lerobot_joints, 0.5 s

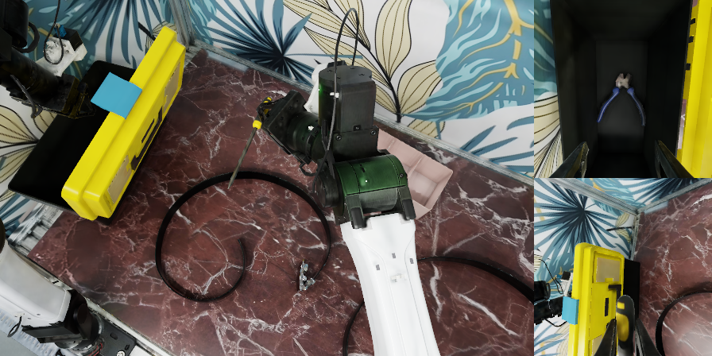R joints 38 134 148 -45 -25 54, 446 140 298, 33 82 -47, 15 -54 -83, 15. L joints 34 104 108 -78 7 19, 339 502 209, 28 5 -96, 21 -98 1, 58. Camera 166 -20 748, 36 21 -91, 48 -88 -1
{"right_j1.pos": 37.7, "right_j2.pos": 134.1, "right_j3.pos": 147.8, "right_j4.pos": -44.6, "right_j5.pos": -24.9, "right_j6.pos": 54.0, "right_grip.pos": 16, "left_j1.pos": 33.6, "left_j2.pos": 104.2, "left_j3.pos": 107.8, "left_j4.pos": -77.7, "left_j5.pos": 6.8, "left_j6.pos": 19.4, "left_grip.pos": 62}

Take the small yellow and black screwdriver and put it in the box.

{"right_j1.pos": 37.7, "right_j2.pos": 123.5, "right_j3.pos": 120.7, "right_j4.pos": -24.1, "right_j5.pos": -25.3, "right_j6.pos": 55.8, "right_grip.pos": 0, "left_j1.pos": 36.1, "left_j2.pos": 90.2, "left_j3.pos": 105.6, "left_j4.pos": -81.7, "left_j5.pos": 12.0, "left_j6.pos": 16.7, "left_grip.pos": 50}
